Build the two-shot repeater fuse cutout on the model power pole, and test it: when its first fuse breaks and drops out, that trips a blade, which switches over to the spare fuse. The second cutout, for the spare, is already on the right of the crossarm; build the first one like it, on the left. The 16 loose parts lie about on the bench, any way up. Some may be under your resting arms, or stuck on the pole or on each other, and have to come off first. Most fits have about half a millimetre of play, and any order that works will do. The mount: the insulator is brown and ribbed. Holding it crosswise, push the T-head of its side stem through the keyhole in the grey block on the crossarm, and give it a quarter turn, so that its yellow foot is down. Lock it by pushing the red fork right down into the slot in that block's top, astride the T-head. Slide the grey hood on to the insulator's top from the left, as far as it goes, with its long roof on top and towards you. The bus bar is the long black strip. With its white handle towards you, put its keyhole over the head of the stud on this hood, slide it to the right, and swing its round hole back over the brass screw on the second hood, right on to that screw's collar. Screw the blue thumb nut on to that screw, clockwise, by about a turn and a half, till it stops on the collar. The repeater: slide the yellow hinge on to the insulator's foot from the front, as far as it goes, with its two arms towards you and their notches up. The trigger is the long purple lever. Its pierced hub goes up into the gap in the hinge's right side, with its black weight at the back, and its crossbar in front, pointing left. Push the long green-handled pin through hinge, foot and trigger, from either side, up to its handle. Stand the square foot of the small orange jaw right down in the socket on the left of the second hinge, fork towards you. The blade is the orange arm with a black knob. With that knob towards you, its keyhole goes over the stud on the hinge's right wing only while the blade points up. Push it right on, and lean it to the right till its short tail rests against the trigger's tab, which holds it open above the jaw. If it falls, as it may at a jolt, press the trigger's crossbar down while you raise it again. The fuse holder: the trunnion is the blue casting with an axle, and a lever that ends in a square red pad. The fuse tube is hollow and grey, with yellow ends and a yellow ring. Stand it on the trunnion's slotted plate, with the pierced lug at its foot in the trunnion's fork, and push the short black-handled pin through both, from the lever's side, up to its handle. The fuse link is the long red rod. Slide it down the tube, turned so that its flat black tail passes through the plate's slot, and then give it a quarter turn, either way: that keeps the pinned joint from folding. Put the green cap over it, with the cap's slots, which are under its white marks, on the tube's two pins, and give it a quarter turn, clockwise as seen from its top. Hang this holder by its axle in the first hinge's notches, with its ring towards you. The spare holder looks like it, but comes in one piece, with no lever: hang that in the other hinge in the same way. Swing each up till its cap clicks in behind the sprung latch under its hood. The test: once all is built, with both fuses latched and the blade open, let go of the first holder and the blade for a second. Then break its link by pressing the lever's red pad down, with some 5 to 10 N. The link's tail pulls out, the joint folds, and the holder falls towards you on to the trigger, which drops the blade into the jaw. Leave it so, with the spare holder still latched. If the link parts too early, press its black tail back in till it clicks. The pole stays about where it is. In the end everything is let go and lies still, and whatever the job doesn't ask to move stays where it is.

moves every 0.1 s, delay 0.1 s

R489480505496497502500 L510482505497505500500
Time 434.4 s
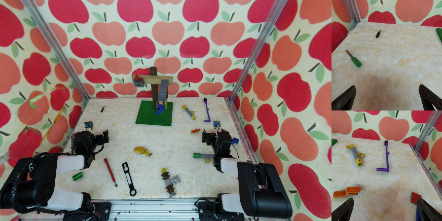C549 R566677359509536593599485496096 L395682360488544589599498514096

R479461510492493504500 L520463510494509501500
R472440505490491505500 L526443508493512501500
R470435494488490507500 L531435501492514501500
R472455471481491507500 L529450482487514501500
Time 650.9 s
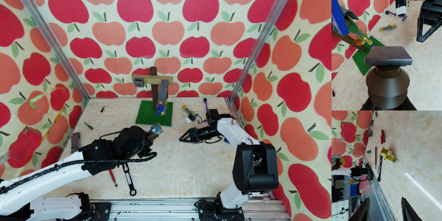C549 R518660333412548496544583533048 L480635326540560570563537432029

L489491512503489489490
L488491512503488489490
L487490513503487489490
L489489512503488489490
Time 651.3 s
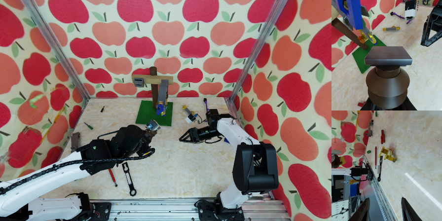C549 R518660333412548496544583533048 L478634327539558571570531436029

L490491510504490492490
L491493509504492494490
L493493508505494496490
L494493507505495497490
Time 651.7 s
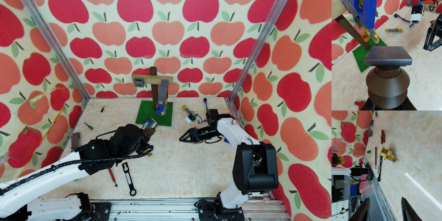C549 R518660333412548496544583533048 L478634328539557573574527439029

L494494507505495497490
L494494507505495497490
L494494507505495497490
L494493507505495497490
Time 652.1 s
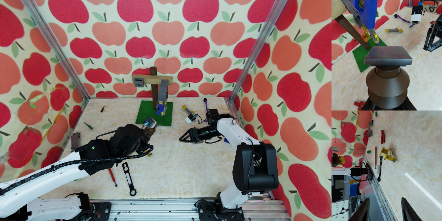C549 R518660333412548496544583533048 L478634328539557573575527439029

L493493507505495498490
L493493507505495498490
L493493507505495498490
L493493507505496498490
L494493507505496498490
L488491510503490492490
L482489514502485486490
L479487518502481480490
L478486520502479477490
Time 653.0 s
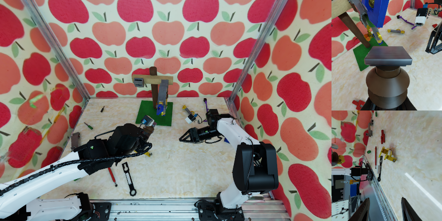C549 R518660333412548496544583533048 L475633330537555575581520445029

L482486521503479476490
L484486522503479475490
R492502493504496495480 L485486523503479474490
R485503487508491489480 L484485523504479473490
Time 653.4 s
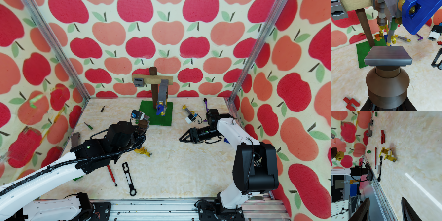C549 R517660333412548496544583534040 L471632335534550580592501460029

R481504483513489484489 L483483523504480473490
R481504481516489481500 L482482522505480472490
R486504484518491480500 L482481522505480472490
R489506486518492480500 L483482521506481472490
